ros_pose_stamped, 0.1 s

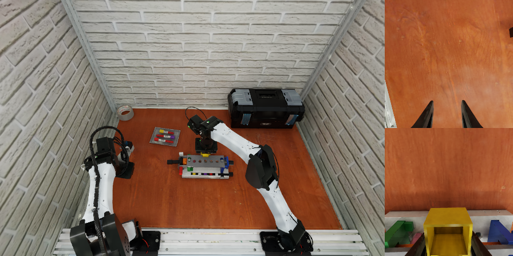R 383 10 80, 15 -2 -99, -1 -100 2, 48. L 250 358 134, 36 -7 -93, -19 -98 0, 33. Camera -118 80 895, 62 0 -78, 0 -100 1
right_pose: {position: {x: 0.3828, y: 0.0099, z: 0.0795}, orientation: {x: 0.997, y: -0.005, z: 0.077, w: 0.011}}
right_gripper: {position: 0.0475}
left_pose: {position: {x: 0.2496, y: 0.3576, z: 0.1344}, orientation: {x: 0.978, y: -0.092, z: 0.187, w: 0.017}}
left_gripper: {position: 0.0333}

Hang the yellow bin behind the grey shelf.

right_pose: {position: {x: 0.3908, y: 0.0083, z: 0.0760}, orientation: {x: 0.996, y: -0.010, z: 0.086, w: 0.007}}
right_gripper: {position: 0.0023}
left_pose: {position: {x: 0.2497, y: 0.3577, z: 0.1343}, orientation: {x: 0.978, y: -0.092, z: 0.186, w: 0.017}}
left_gripper: {position: 0.0342}
